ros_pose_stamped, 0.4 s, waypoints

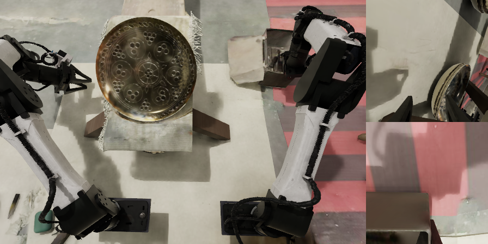R 490 -399 83, -3 -30 -95, -99 10 0, 2. L 429 378 110, 22 -66 -72, 22 -68 70, 42. Camera 58 1 699, 36 2 -93, 2 -100 -1
right_pose: {position: {x: 0.4896, y: -0.3991, z: 0.0833}, orientation: {x: 0.661, y: -0.734, z: 0.105, w: 0.114}}
right_gripper: {position: 0.0021}
left_pose: {position: {x: 0.4287, y: 0.3779, z: 0.1099}, orientation: {x: 0.915, y: 0.147, z: 0.062, w: 0.370}}
left_gripper: {position: 0.0417}

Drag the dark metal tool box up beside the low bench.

right_pose: {position: {x: 0.5224, y: -0.3503, z: 0.0913}, orientation: {x: 0.799, y: -0.591, z: 0.093, w: 0.060}}
right_gripper: {position: 0.0000}
left_pose: {position: {x: 0.4294, y: 0.3787, z: 0.1095}, orientation: {x: 0.916, y: 0.149, z: 0.065, w: 0.368}}
left_gripper: {position: 0.0419}
